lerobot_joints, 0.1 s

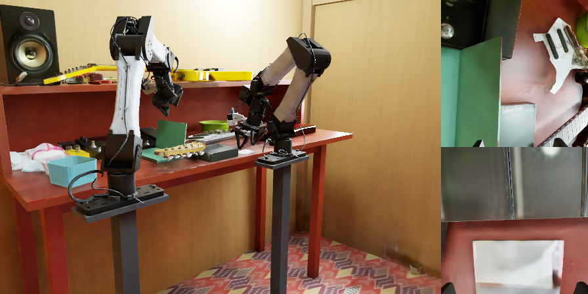R joints -10 57 24 -41 -7 -21, 185 -324 34, 29 6 -95, 19 -98 -1, 94. L joints -48 112 95 -29 -1 -61, 362 -92 178, 47 -50 -72, 6 -80 60, 55. Camera -748 692 312, 71 -67 -21, -68 -73 0
{"right_j1.pos": -10.4, "right_j2.pos": 57.1, "right_j3.pos": 24.3, "right_j4.pos": -40.9, "right_j5.pos": -6.7, "right_j6.pos": -20.7, "right_grip.pos": 99, "left_j1.pos": -48.3, "left_j2.pos": 112.4, "left_j3.pos": 94.8, "left_j4.pos": -28.8, "left_j5.pos": -0.6, "left_j6.pos": -61.4, "left_grip.pos": 59}

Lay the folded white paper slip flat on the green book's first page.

{"right_j1.pos": -10.5, "right_j2.pos": 58.1, "right_j3.pos": 22.1, "right_j4.pos": -36.0, "right_j5.pos": -6.8, "right_j6.pos": -21.2, "right_grip.pos": 100, "left_j1.pos": -48.3, "left_j2.pos": 112.4, "left_j3.pos": 94.8, "left_j4.pos": -28.8, "left_j5.pos": -0.6, "left_j6.pos": -61.4, "left_grip.pos": 58}
